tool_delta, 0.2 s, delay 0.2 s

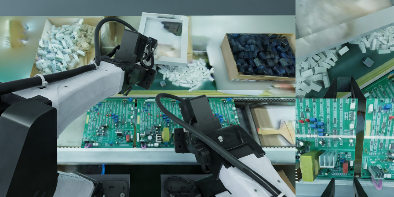R 117 515 107, -2 96 27, 100 2 3, 25. L -8 484 328, 29 81 52, 88 -1 -48, 19. Camera 556, 0 90 43, 100 0 0

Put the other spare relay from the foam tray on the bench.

R497502501498501503499 L479500529500500501481
